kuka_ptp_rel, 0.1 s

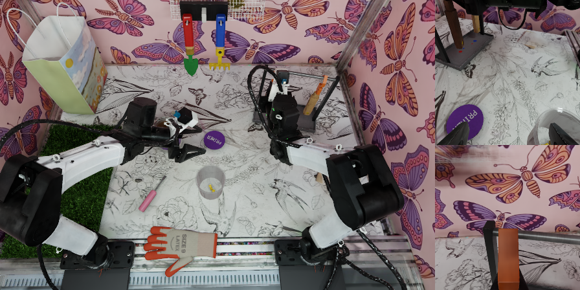R joints 20 94 43 45 23 2, 461 -212 211, 99 -5 -11, -6 -100 0, 10. L joints -27 91 49 4 50 25, 290 14 168, 12 -92 -38, -98 -16 10, 74. Camera -93 -21 849, 47 -2 -88, -2 -100 2

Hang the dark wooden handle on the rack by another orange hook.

R: PTP_REL {A1 -0.56, A2 0.76, A3 0.82, A4 -0.61, A5 -0.16, A6 0.16}
R: GRIP(0.0)
L: PTP_REL {A1 -0.96, A2 2.51, A3 4.52, A4 -5.04, A5 -3.10, A6 0.61}
L: GRIP(81.5)
